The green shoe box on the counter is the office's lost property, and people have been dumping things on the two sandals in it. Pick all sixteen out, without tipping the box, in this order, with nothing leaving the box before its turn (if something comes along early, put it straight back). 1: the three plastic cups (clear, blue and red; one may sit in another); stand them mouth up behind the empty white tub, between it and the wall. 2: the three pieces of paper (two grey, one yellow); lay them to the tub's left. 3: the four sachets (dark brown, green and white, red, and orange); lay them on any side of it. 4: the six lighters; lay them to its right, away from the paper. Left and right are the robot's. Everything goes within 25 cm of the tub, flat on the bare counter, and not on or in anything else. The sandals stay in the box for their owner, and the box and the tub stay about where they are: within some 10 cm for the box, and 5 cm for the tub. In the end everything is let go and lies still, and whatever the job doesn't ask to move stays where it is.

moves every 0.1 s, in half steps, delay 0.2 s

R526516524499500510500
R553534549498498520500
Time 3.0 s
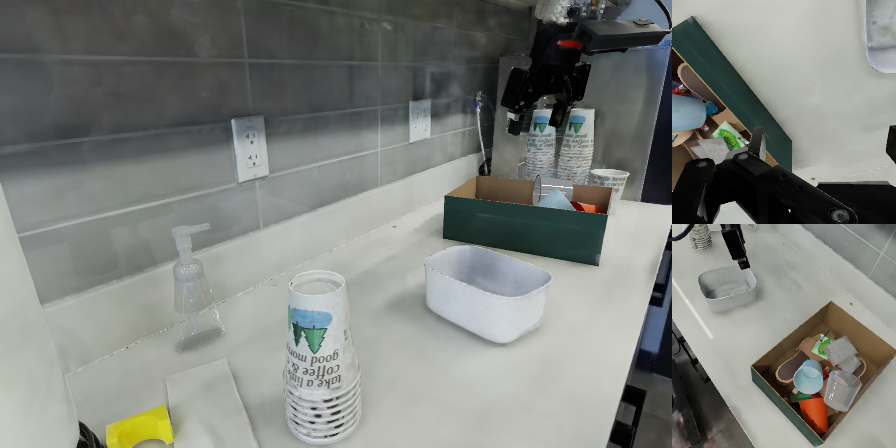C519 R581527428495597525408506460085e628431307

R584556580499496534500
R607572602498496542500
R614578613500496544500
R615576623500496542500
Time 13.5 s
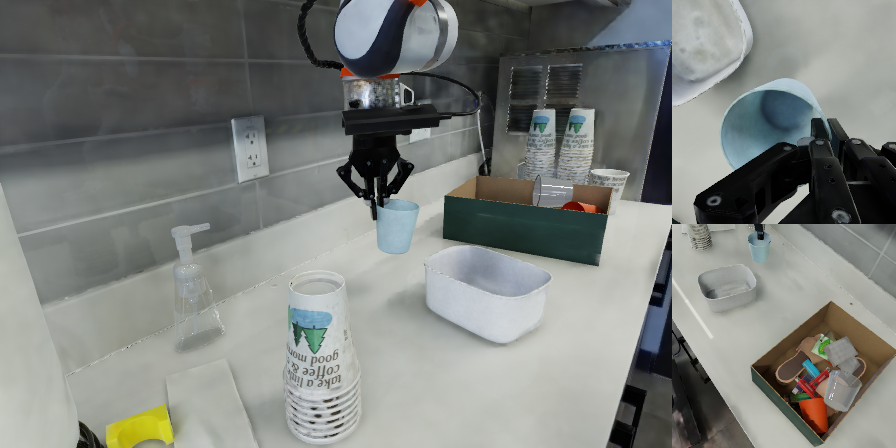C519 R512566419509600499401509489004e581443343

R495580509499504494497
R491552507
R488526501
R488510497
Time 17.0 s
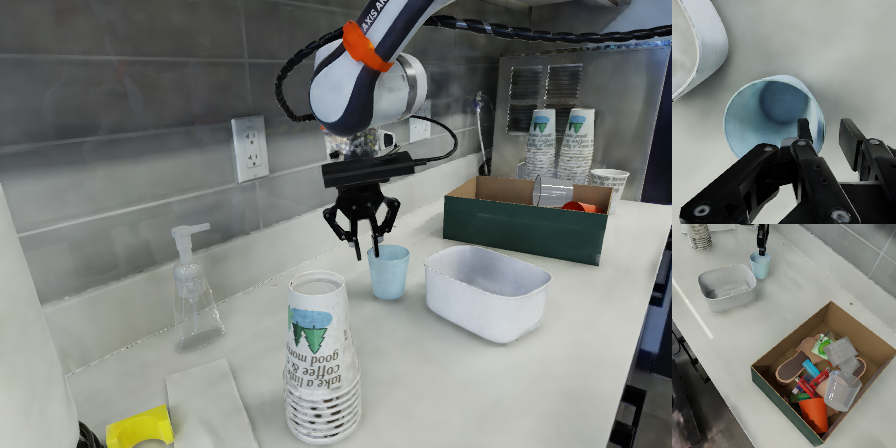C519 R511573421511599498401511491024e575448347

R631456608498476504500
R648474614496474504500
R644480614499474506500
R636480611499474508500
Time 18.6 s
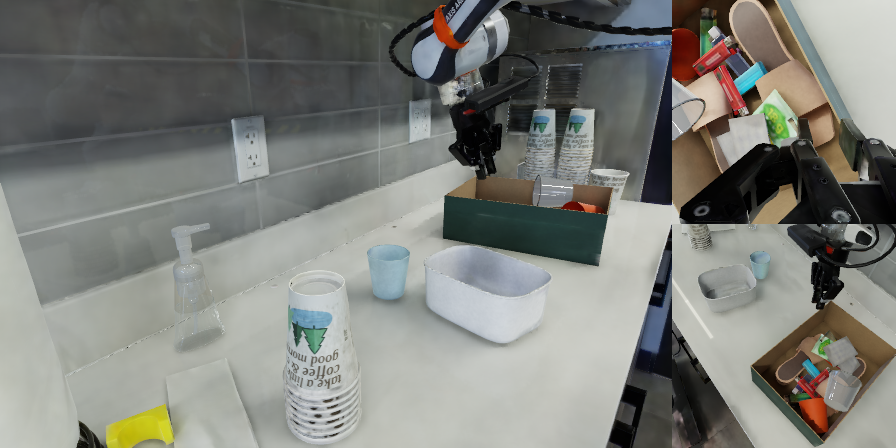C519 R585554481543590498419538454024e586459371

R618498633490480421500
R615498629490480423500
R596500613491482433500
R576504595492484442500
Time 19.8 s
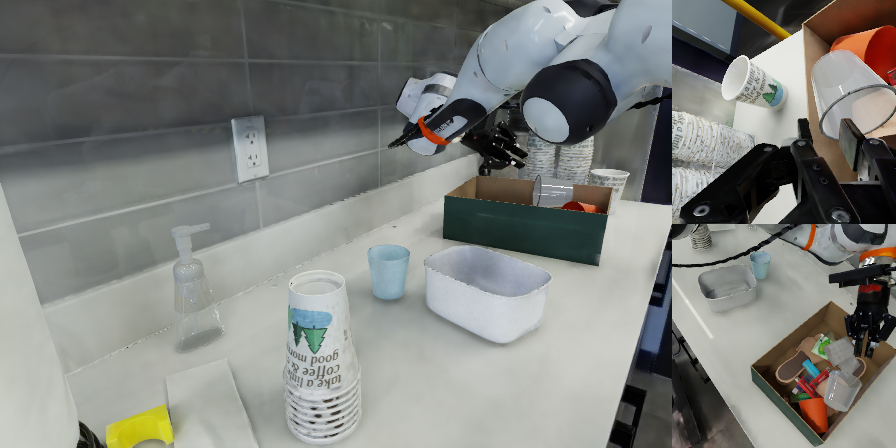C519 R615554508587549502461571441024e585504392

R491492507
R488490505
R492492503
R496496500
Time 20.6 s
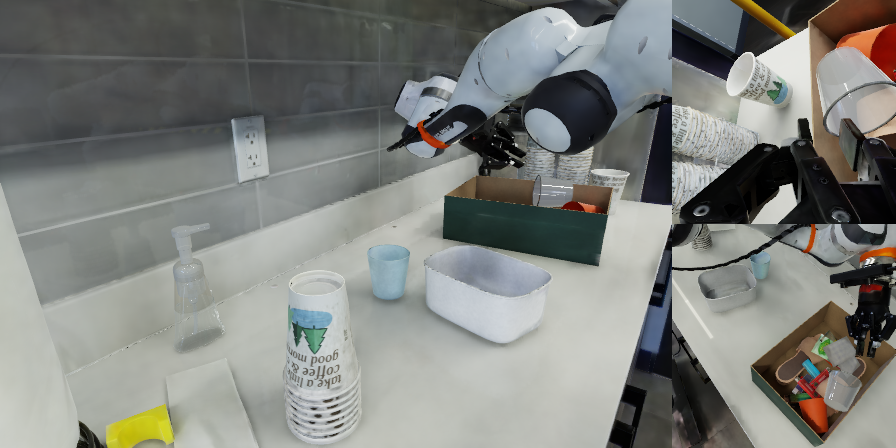C519 R614553509588548504463572441024e586506393

R500504498
hold
R518532500
R538560502500498498500
R555568505
R563564506
R561546504
R555530503506500501500
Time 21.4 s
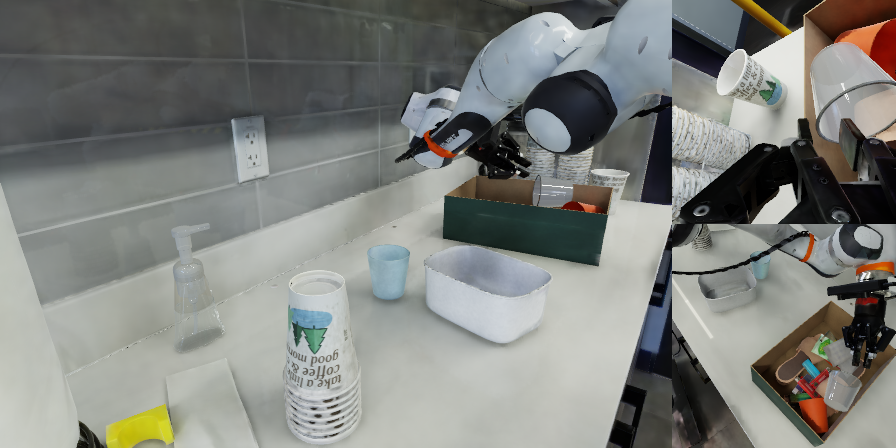C519 R620562509588547504465571439024e586506393

R542518502506502501500
R534508499506502503500
R520498500506502503500
R510492501506500503500
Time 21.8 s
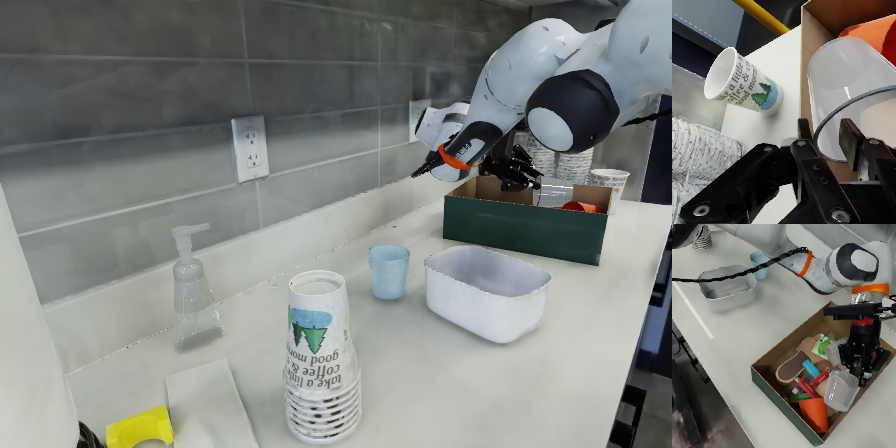C519 R628568510588547503465571438024e587505393

R504488500506500501500
R502488500506500501500
R500490498506500501477
R500490498506502501477
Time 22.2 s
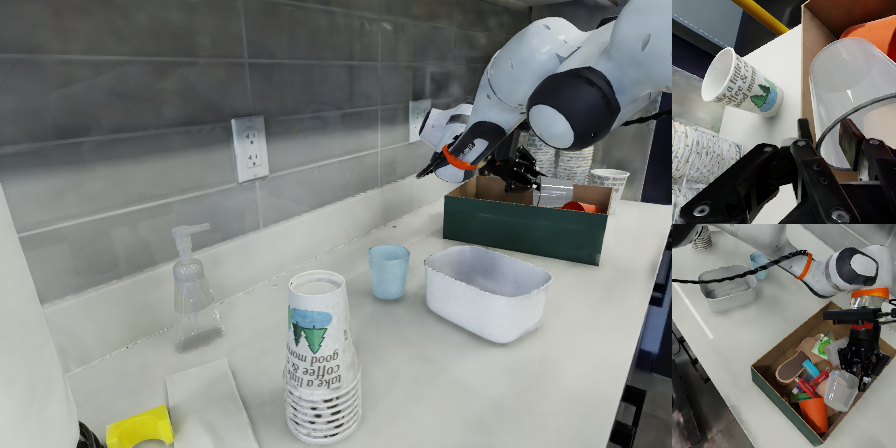C519 R629568510588547504465571439023e587504393

R500490496504502502480
R502492496502502502489
R502500498502500500494
R504504500500500500494
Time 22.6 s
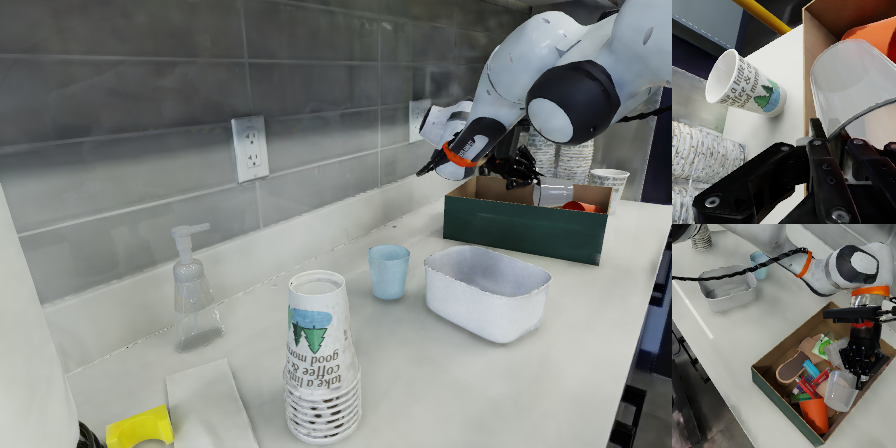C519 R629566510588548504464572440006e587502393

R502504500500500500494
hold
hold
hold
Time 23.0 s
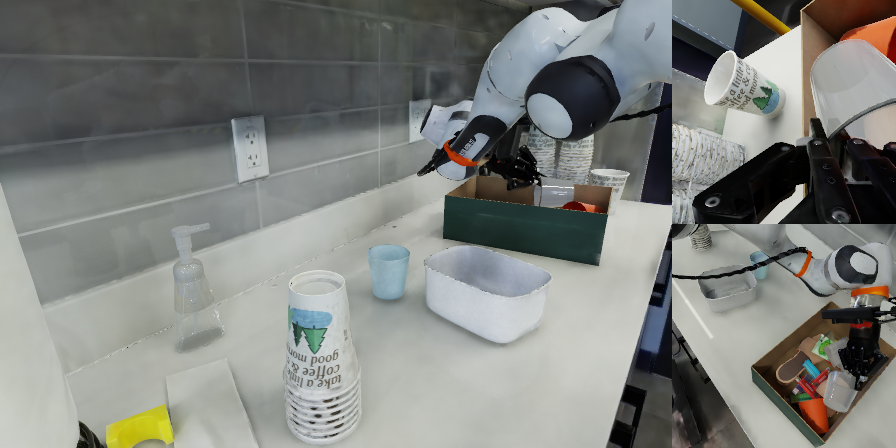C519 R629567509588547504464572440006e587501393

hold
R498478502
R498456502
R498424502
R500398498
R501396494
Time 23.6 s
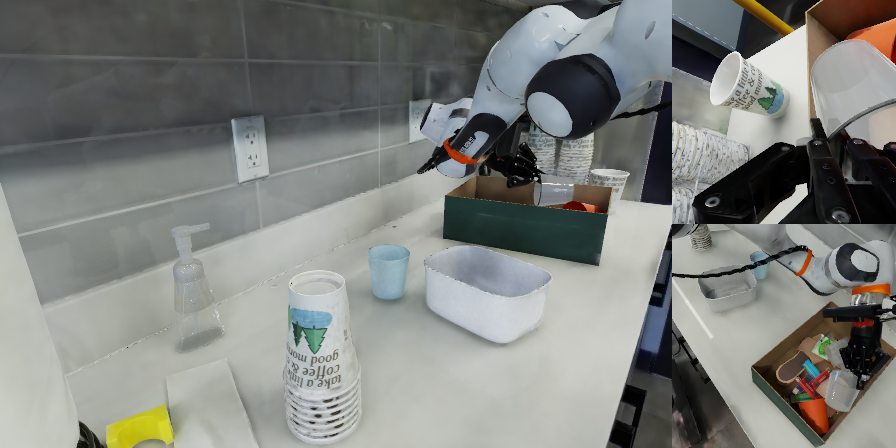C519 R629563510588547505464573442006e586499392

R503404490494500499494
R505440485492502499494
R502470484492502497494
R503490486492500497494
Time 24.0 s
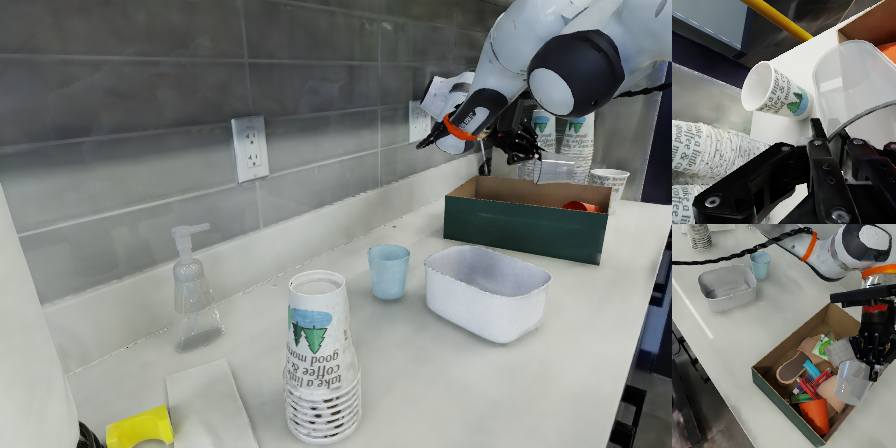C519 R629548511587549506463573443006e586493391

R503500488492500497494
R503498490494500497494
R503494492494500497494
R501494492
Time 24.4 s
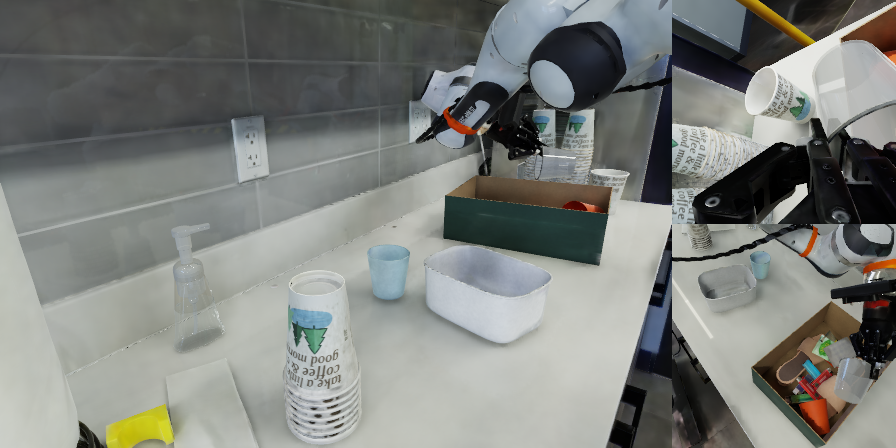C519 R629548511587548506463573442006e586492391

R499494494
R500496496
hold
hold
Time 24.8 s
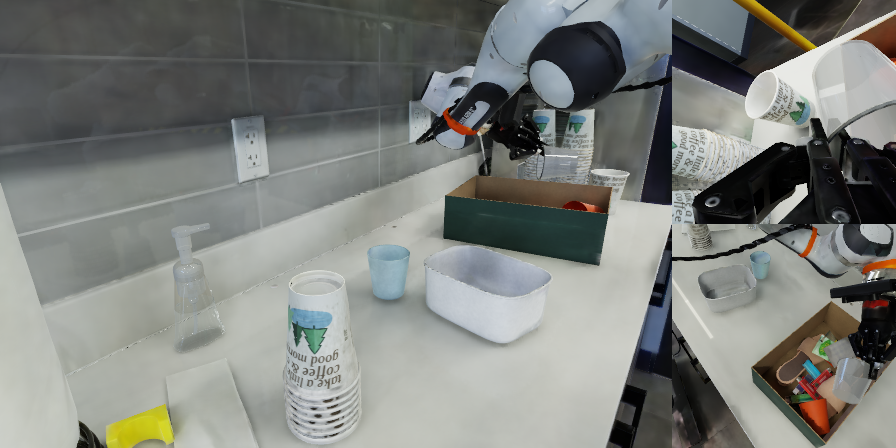C519 R629547510588547505465572440006e586492390

hold
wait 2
R462502480506500516494
R425500457509502529495
R381498431517502549495
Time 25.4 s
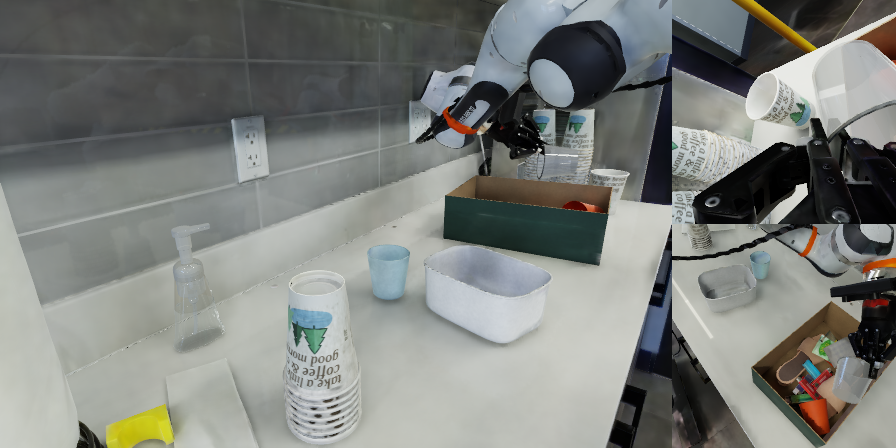C519 R629547509588547504464572440006e585489389

R350496410520504562495
R337496393521504572495
R336500384522506576494
R341502379522508576495
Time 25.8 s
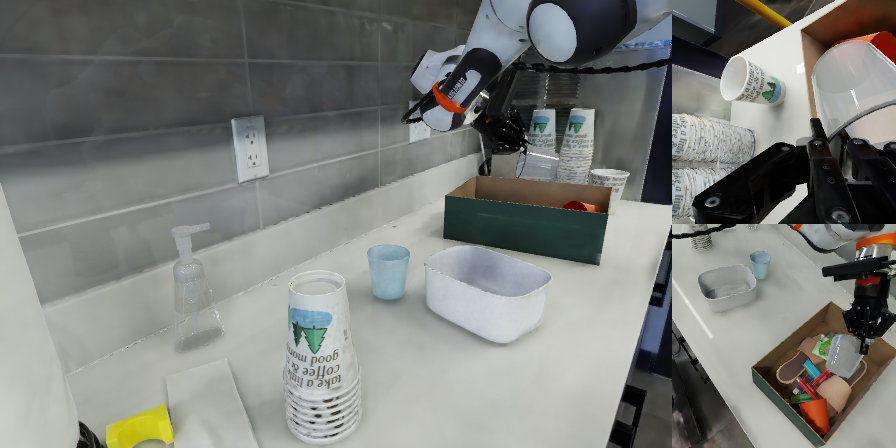C519 R609545501575565509449566445006e582474381

R345504379522508576494
R348504380523508574494
R350502384523510574495
R350508386521510572494
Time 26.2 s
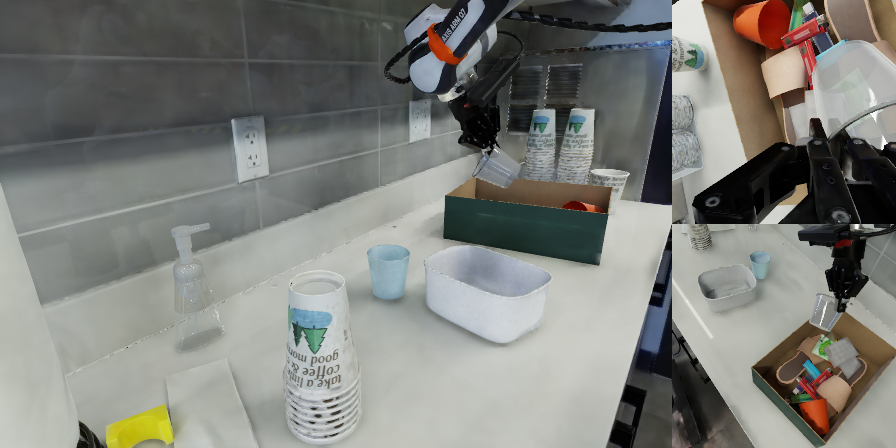C519 R580545484545588517426547452006e585453364

R353512390521510572494
R357524395521512566495
R361534399518512563494
R364542405518512561494
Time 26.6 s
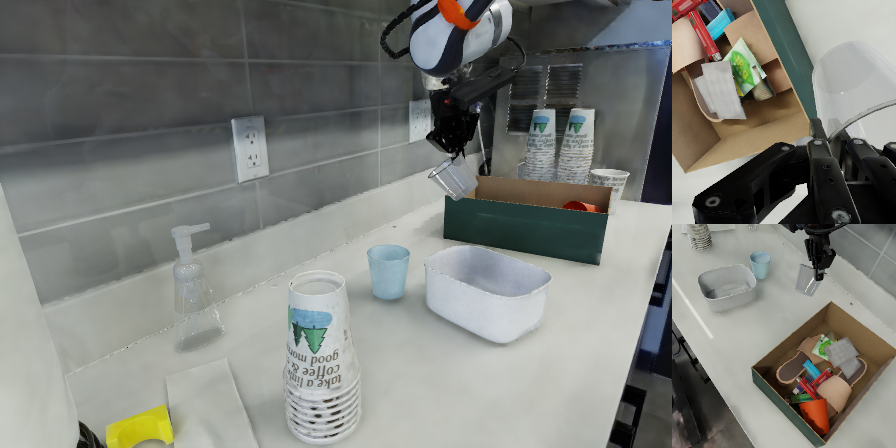C519 R558547470518595525415528455006e590443353

R367546411516512559495
R376560422516514559495
R385570433516514561495
R430594463515516551495
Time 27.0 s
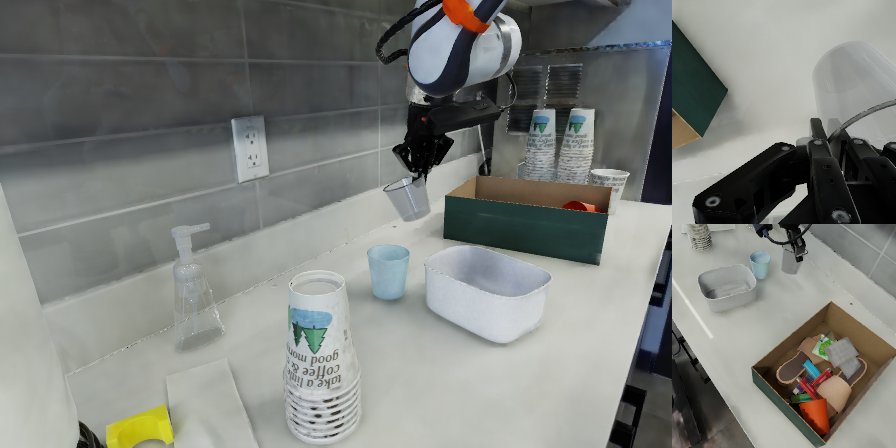C519 R530557451486594532410502457006e592439347

R473616495514514541495
R509616529511512525495
R525608548508512515495
R523584554505512510495
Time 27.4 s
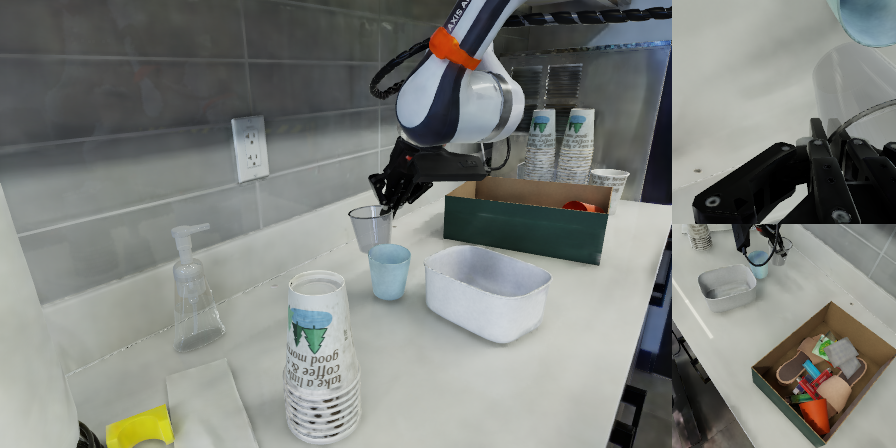C519 R521572442469588537410486458006e590442352

R517562551505512506495
R508536545505510506495
R505518546504510504495
R506508546504510504495
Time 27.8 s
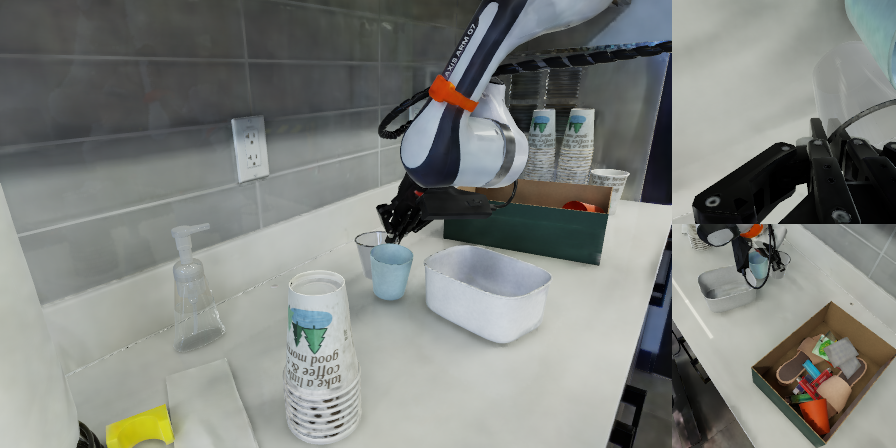C519 R523581443468587537410485458006e590447360

R511504547504510504495
R510506545504510504495
R512506543502510504495
R512508539502508502495
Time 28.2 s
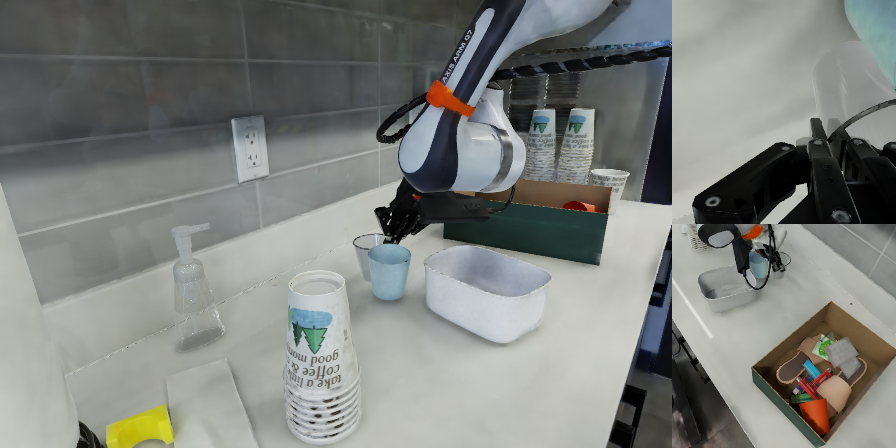C519 R522580444468587538410484459006e589448361

R509508529
R504506518
R501504506
hold
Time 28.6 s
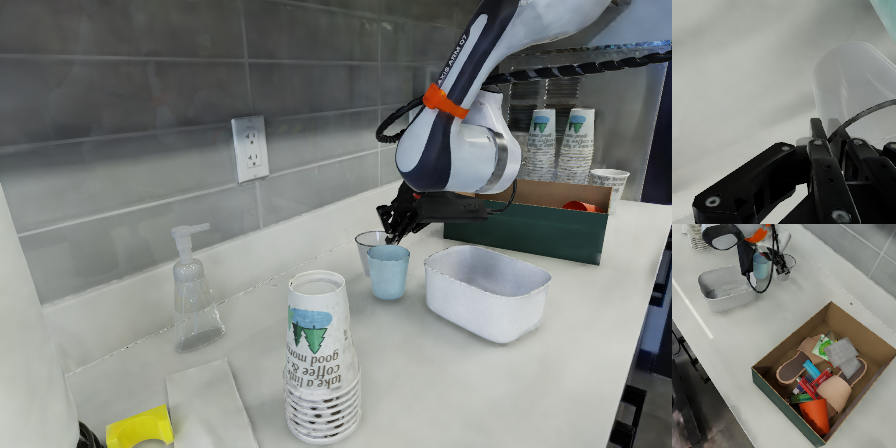C519 R524582449468586540409484462006e589449363

R502498496
R502498496
R501498494
R501498494
R502498496
R502498496
R502498496
R501498494
R502498496500500500519
R502498496500500500519
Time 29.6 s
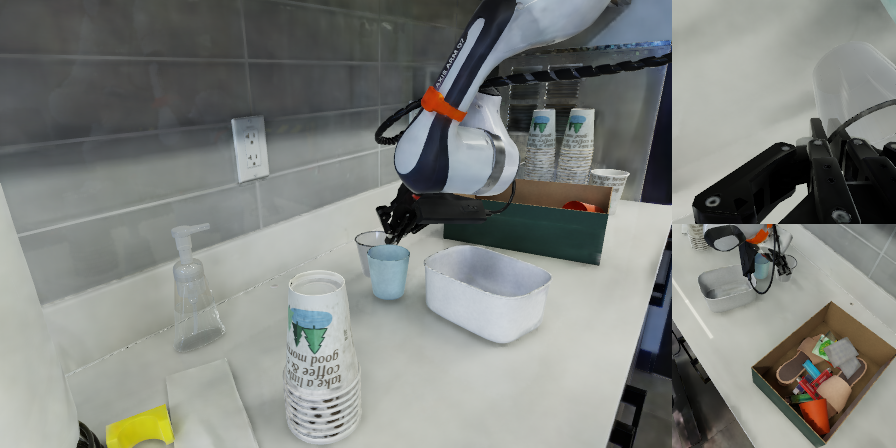C519 R523582449468586540409484462007e588450363

R502498496500500500517
R502498498500500500508
R502496498
R502496500
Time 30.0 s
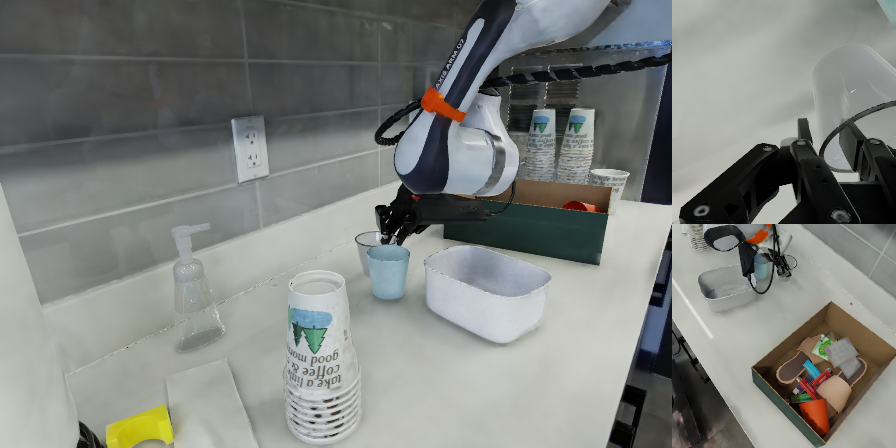C519 R523582448468586540409484462024e588450363

R502496500
R502496500
R502496500
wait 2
R509480491
R516458480
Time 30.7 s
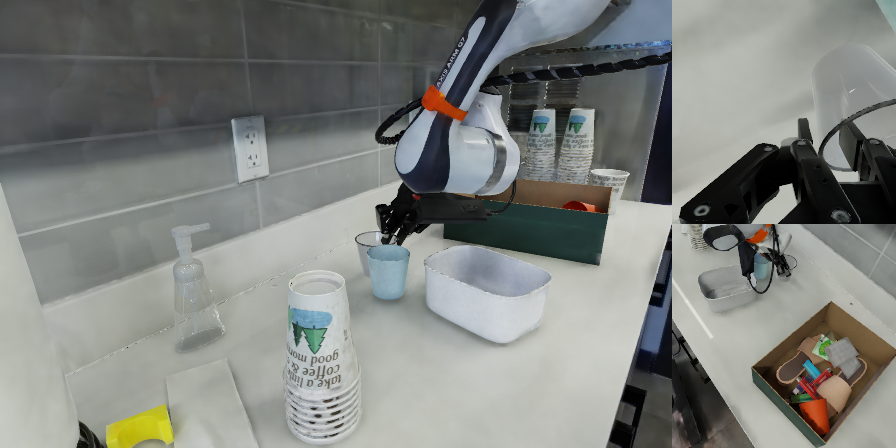C519 R524581448468586540409484462024e589449362

R526422477
R536394474
R555410487497498488500
R562432496494496480500
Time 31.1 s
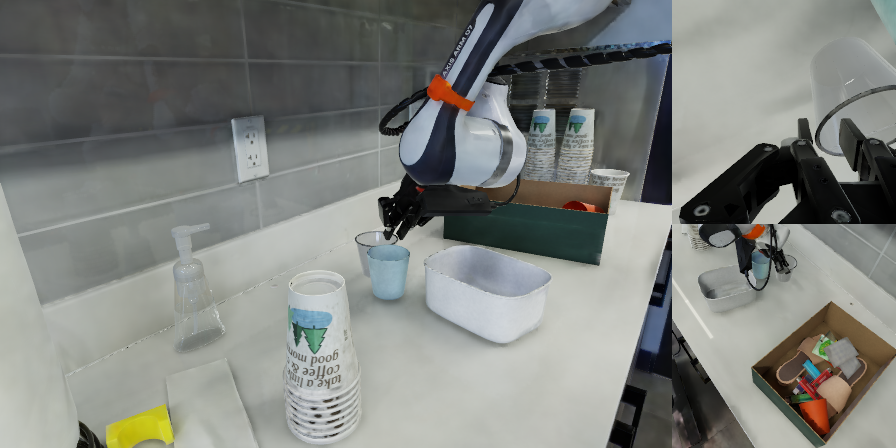C519 R526572447468585542409485461024e592444356

R577454506495490466500
R559474506495492470500
R587482522496488460500
R614484537497486448500
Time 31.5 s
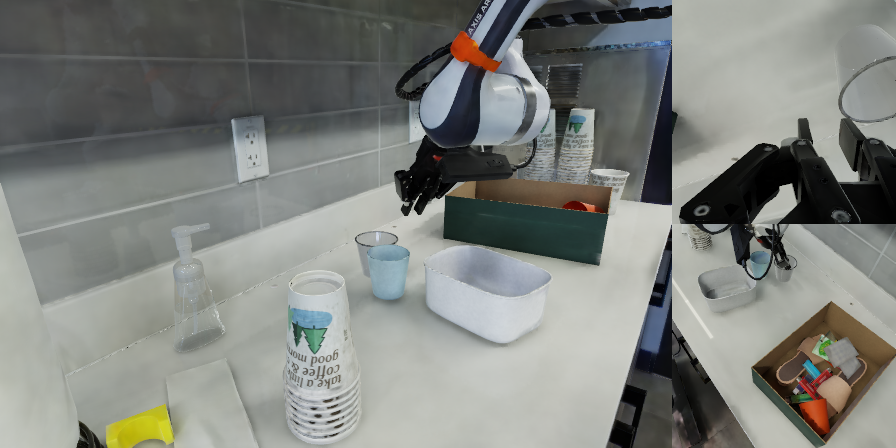C519 R536564449477589540409496458024e595438347

R642480556498482436500
R656472569499482432500
R656470577501482430500
R656470579501480428500
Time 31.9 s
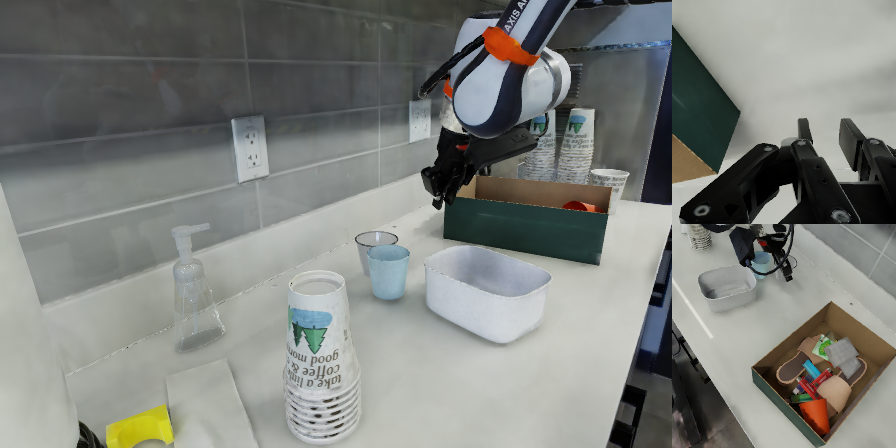C519 R557562454499593538416520449024e597437344

R653472579503480427500
R649476584503478425500
R649480588503476423500
R650482592502476419500
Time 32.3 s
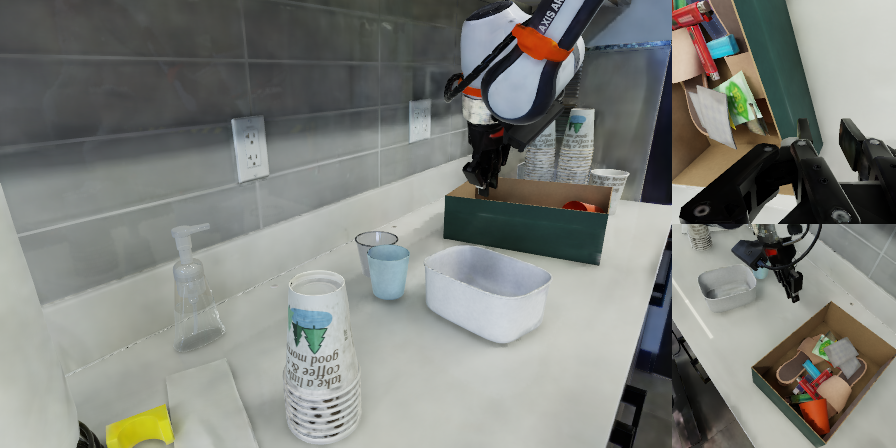C519 R585557463529587539436548440024e597437346

R652482596502476419500
R652480598504474417500
R644480596504474421500
R638478595505476423500e432562561
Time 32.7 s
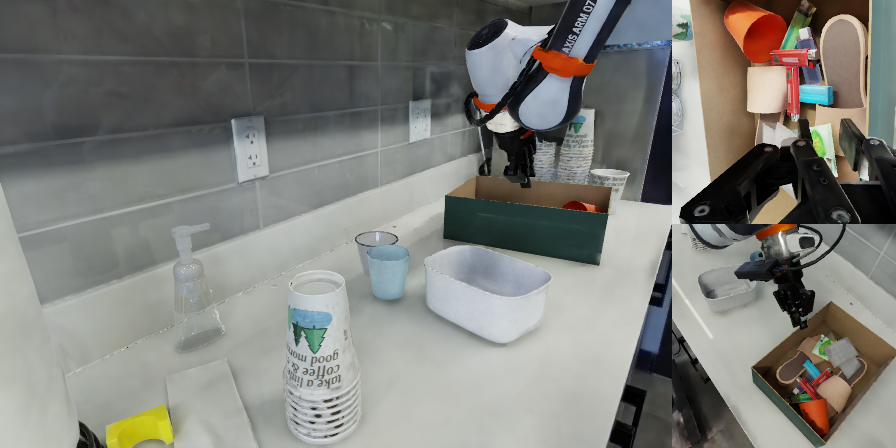C519 R609555472554572544465566434024e592441351

R611480586504480435500e437560556
R586482576505484447500
R550484561506490463500
R521486550508494477500
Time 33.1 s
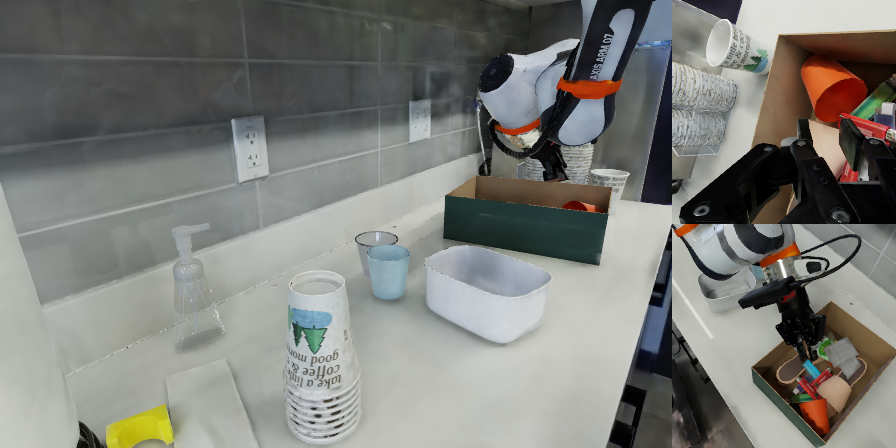C519 R627554480567556549491571431024e587446356

R502488540509496485500
R495488535507496489500
R495488531507496491500
R497488528507498491500
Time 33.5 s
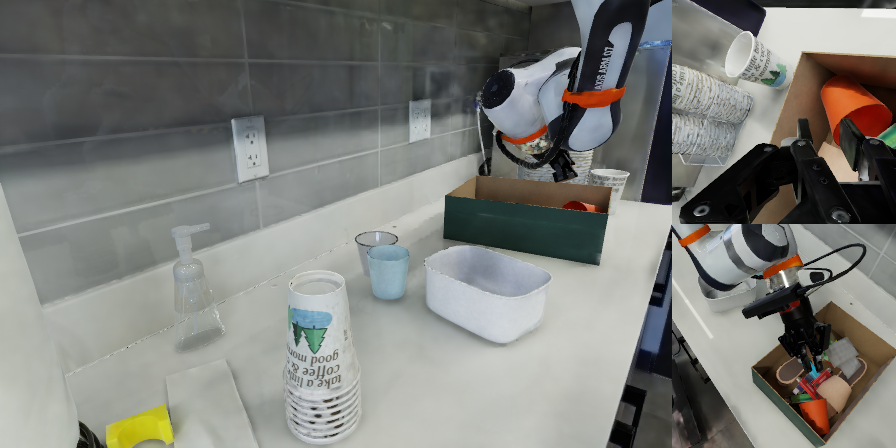C519 R629554482569552550495572431024e584448358

R498492524505498493500
R500496518504500496500
R501500510
hold
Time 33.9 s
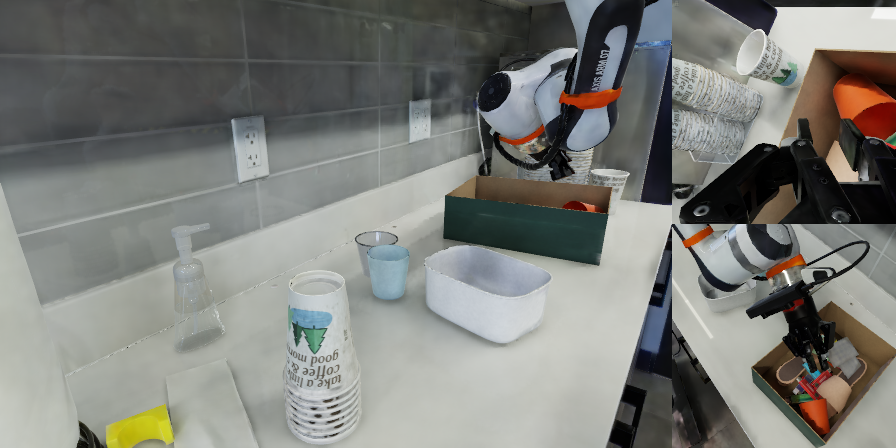C519 R629552485570549552498574432024e583450359

hold
hold
hold
R498500496
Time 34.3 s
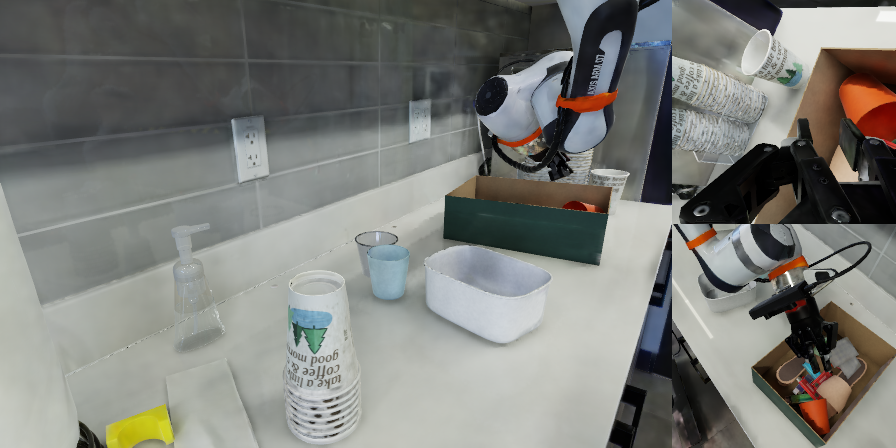C519 R629552486571548552499574433024e582451360

R496500496
R496500496
R496500496
R496500496
R498498496
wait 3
R502500496
R502502496
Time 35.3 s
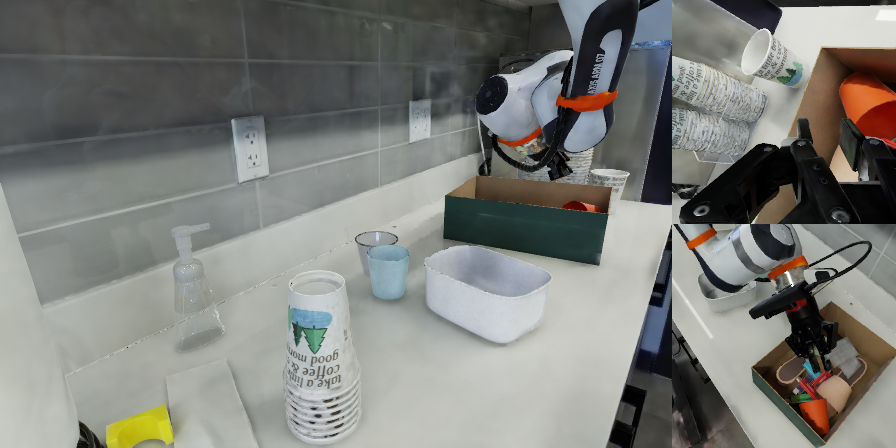C519 R629552486570548552499574433024e582450360

R502502496
R502504496
R502502496
hold
hold
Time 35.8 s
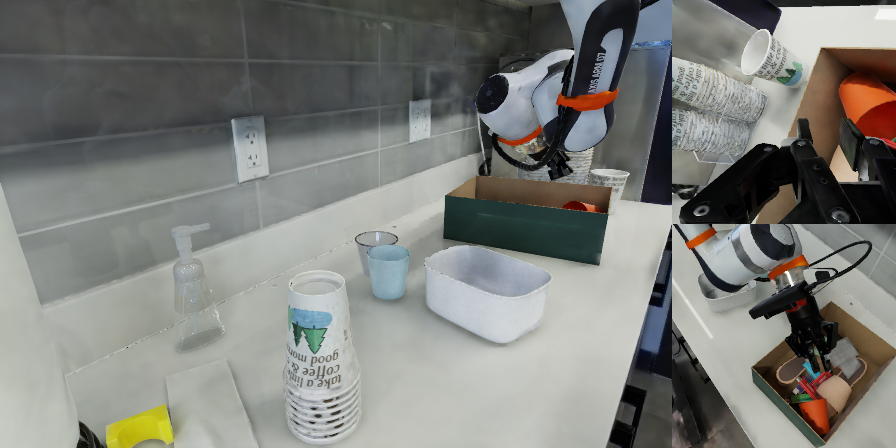C519 R629552485570549552498574433024e583450360

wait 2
R505536506
R511572509
R522612518502498500500
R529640531
